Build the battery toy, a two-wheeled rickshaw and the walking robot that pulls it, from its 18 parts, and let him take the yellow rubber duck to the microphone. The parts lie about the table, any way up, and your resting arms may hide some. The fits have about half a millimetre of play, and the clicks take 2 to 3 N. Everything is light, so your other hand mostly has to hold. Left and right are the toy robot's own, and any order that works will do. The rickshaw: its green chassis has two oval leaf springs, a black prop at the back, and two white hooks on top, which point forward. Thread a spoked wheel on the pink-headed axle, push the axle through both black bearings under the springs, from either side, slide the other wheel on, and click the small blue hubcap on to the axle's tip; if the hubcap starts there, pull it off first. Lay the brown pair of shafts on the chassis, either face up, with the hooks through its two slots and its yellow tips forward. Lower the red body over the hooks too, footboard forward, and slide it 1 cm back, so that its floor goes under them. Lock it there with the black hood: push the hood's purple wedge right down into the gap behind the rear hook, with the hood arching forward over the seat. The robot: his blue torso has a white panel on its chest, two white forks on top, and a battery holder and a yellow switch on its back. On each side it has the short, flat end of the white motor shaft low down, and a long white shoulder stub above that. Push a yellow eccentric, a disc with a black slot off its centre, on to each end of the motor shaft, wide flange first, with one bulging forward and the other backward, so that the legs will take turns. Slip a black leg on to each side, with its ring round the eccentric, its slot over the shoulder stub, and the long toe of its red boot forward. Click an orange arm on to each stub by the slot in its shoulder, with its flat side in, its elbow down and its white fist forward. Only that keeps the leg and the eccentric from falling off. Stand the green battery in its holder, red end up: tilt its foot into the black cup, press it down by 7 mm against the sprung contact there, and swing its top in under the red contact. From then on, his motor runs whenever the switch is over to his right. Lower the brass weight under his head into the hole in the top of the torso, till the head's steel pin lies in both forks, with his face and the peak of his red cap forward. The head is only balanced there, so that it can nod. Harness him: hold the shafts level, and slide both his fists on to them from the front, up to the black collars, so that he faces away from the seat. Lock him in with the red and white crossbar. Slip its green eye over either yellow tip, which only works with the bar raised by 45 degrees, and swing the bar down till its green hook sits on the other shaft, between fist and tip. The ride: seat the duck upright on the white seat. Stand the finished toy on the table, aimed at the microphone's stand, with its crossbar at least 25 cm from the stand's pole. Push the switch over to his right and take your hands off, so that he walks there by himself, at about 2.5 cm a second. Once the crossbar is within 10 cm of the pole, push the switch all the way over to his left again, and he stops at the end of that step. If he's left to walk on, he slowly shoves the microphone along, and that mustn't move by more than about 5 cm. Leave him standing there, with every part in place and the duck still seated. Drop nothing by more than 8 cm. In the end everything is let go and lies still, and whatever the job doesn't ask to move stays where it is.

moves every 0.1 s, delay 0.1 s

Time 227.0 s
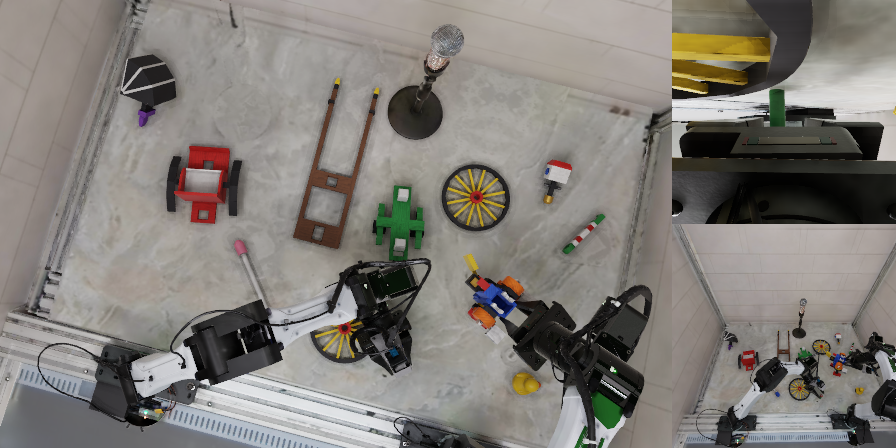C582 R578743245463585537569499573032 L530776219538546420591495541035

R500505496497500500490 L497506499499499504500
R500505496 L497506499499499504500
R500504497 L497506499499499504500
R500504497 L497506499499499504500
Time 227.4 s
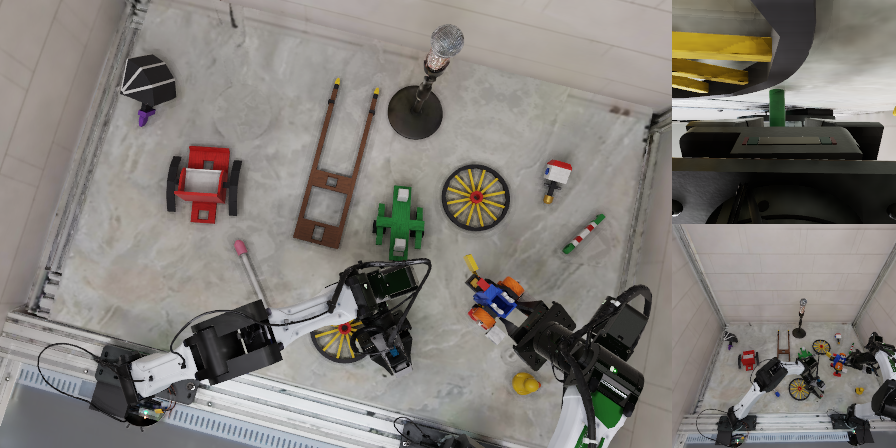C582 R578744245463585536569499573032 L530776219538546420591496541035

R500504497 L497506499499500504500
R500504497 L497506499499500504500
R500504497 L497506499499500504500
R500504497 L497506499499500503500
R499503498 L497506499499500503500
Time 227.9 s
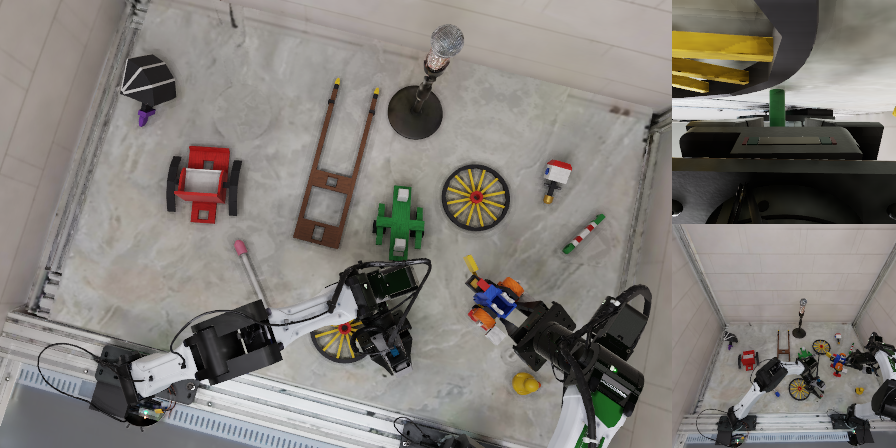C582 R578744245463586536569500573032 L530776219538546420591496541035

R499502498 L497506499500500503500
L497506499500500503500
L497506499499500503500
L497506499499500504500
L497506499499500504500
L497506499499500503500
L497506499499500503500
L497506499499500503500
L497506499499500503500
L497506499499500504500
L497506499500500503500
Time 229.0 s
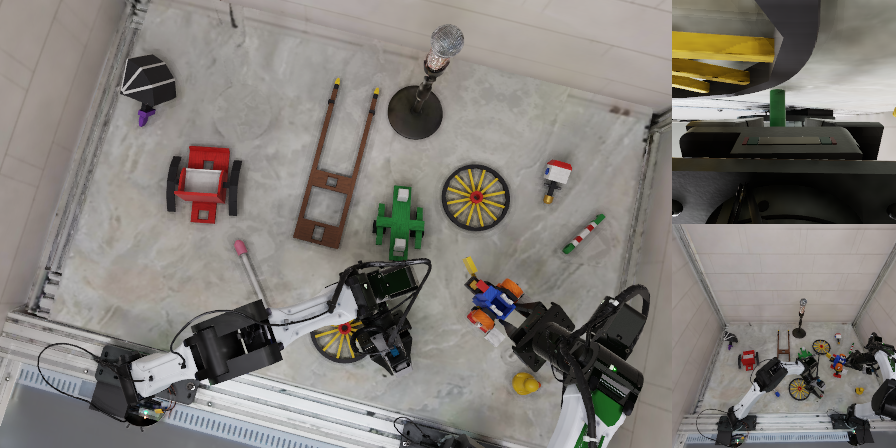C582 R578745244463586535569501573032 L530777219538546420591497541035

L498505499
L499503500
L499502500
L499502500
L499502500
L499502500
L499502500
L499502500
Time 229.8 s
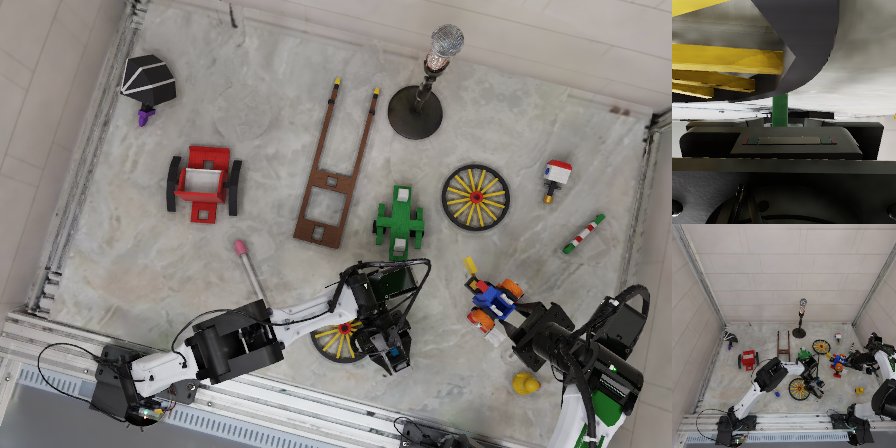C582 R578745244463586534569501573032 L530777218537546420591498541035

L500502500
L500502500
L500502500
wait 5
L500502500
hold
hold
hold
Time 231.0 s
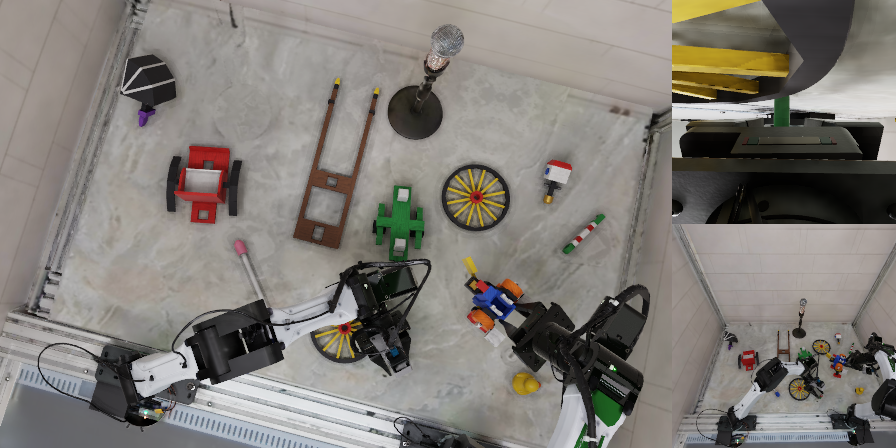C582 R578745244463586534569501573032 L530778218537547420591499541035

hold
hold
hold
L500500500499500500471
L500500500499500500471
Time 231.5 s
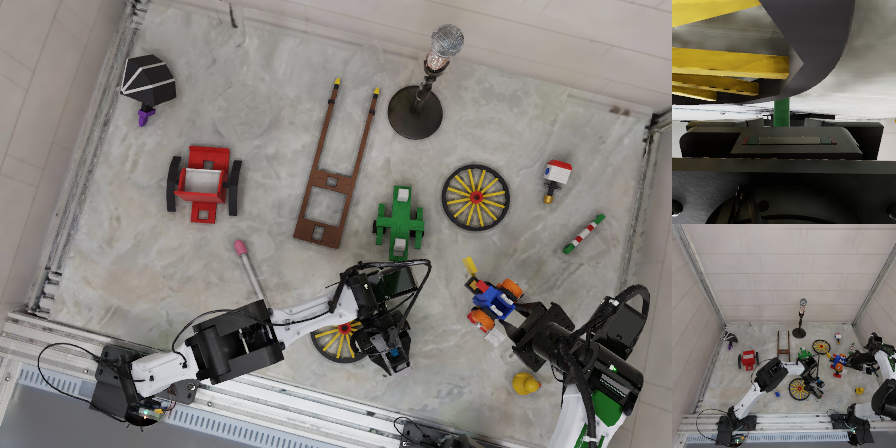C582 R578745244463586534569501573032 L529778218537547420591499541027

L500500500500500500487
L500499500500500500494
L501499501500500500494
L501499500500500500494
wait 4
L500490500
L500482500
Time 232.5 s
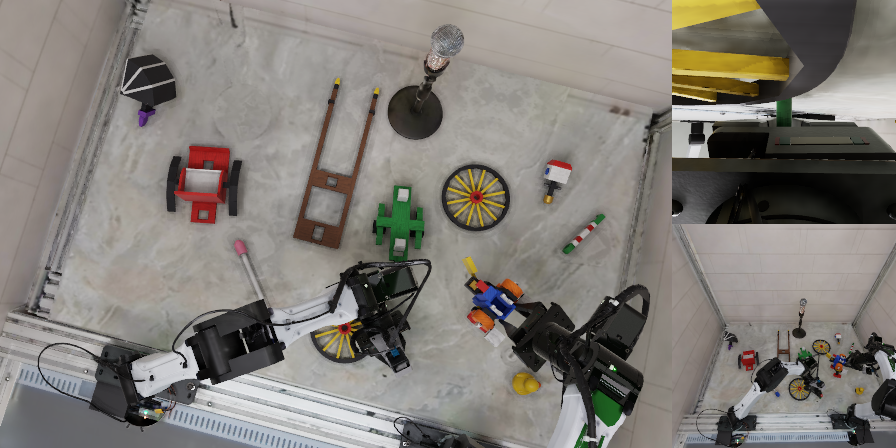C582 R578745244463586534569501573032 L529778218537547420591499541012

L502465505500497500490
L506449511500495498490
L516432528498487496490
L526419543496480493490
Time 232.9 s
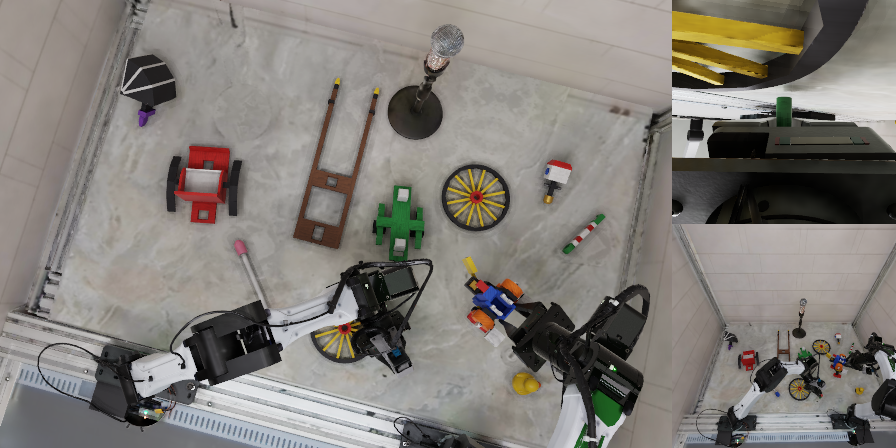C582 R578745244463586534569501573032 L529774219536548420590503543012

L531416557494475492490
L534416563491473490490
L535417561489475489490
L535415558487476488490
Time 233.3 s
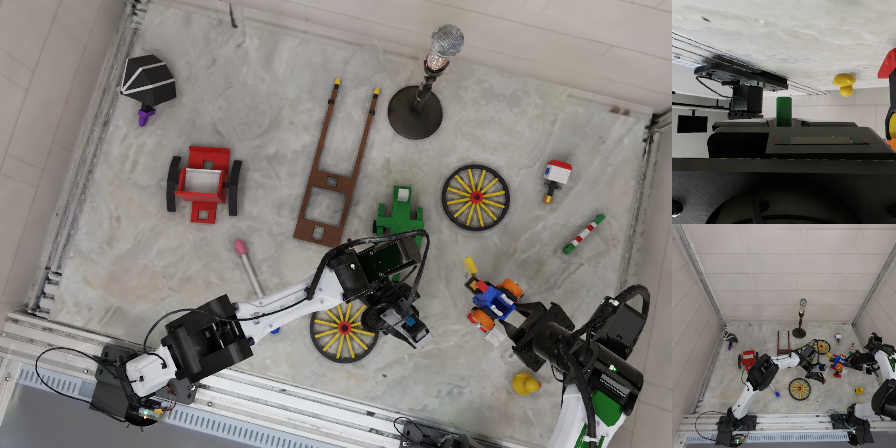C582 R578745244463586534569501573032 L537757234556543429578503563013

L535411556487479485490
L533408555487481484490
L530425554487484482490
L528448554486486483490
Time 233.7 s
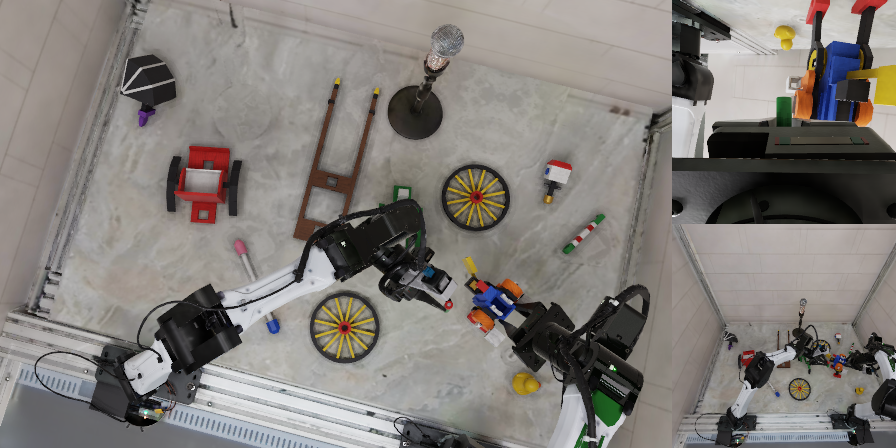C582 R578745244463586534569501573032 L548739251574530440561507579013

L524484536488491487490
L521509518491495492490
L515511503496498494490
L510501500500499493490
